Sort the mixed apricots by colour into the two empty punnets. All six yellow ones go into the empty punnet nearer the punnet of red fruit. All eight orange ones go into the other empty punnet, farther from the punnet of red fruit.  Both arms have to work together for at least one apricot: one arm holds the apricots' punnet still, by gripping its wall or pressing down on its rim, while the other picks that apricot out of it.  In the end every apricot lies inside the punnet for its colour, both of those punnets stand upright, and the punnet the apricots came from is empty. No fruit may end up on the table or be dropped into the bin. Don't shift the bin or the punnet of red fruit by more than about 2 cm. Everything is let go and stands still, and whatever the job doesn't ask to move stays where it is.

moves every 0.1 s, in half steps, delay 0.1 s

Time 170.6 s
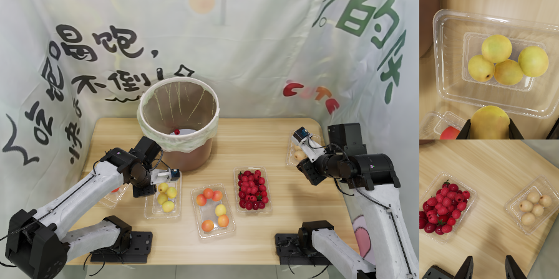C557 R571667337483588545581486557034 L449705329507599514517512402033

hold
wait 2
L502526502504508501500
L503552506506516501500
L502578502507522503500
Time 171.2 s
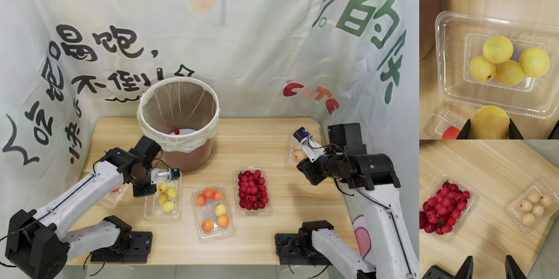C557 R571667337483588545581486557034 L450706330507599515516514402033

L500588502507524503500
L503574506508518500500
L504558509508512500500
L506544509506508499500
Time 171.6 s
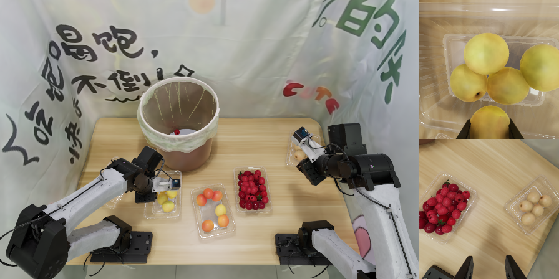C557 R571667337483588545581486557034 L449717329508599515506515401033

L503538506
L500530500500502502514
L499522496500502502509
L497516493
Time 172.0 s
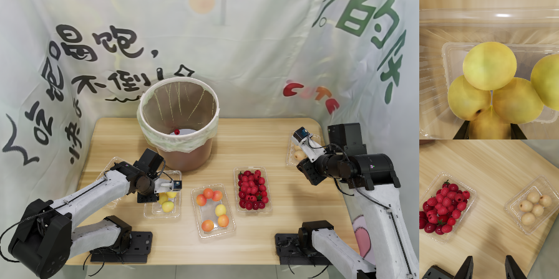C557 R571667337483588545581486557034 L450721331509598518504518402041

L494516491
L492516489
L492516489
L494512489
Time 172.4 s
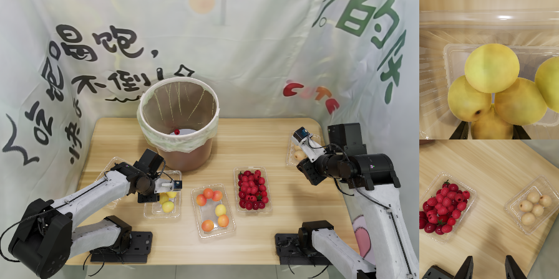C557 R571667337483588545581486557034 L450722331509598519504518402043

L495462485
L496414480
L516396479498498502500
L534404477494494503500
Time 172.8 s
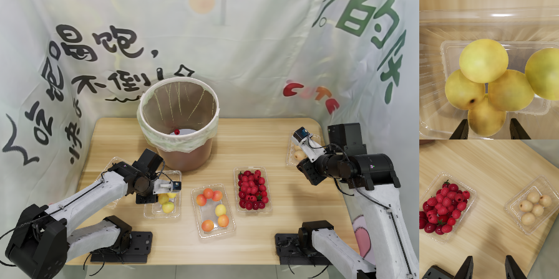C557 R571667337483588545581486557034 L451716330510598519503519402043

L560424462483488509500
L578428459478482512500
L581434466482478512500
L570446474487476509500
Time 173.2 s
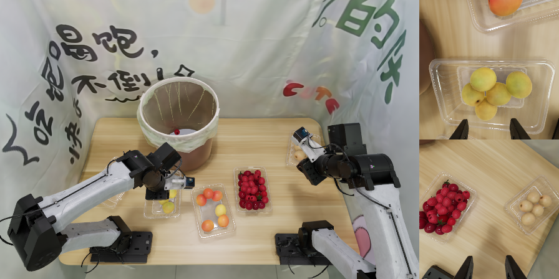C557 R571667337483588545581486557034 L464702326509599514500514401043

L558468473489474508500
L558486475490478510500
L567500477490480510500
L572506482491480508500
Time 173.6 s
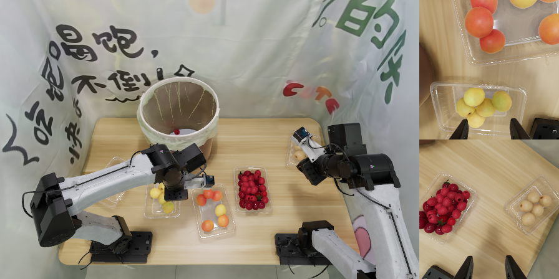C557 R571667337483588545581486557034 L477698322505600508505508400043

L576508483493482505500
L578508483494482503500
L582508482494484501500
L580506483494484501500
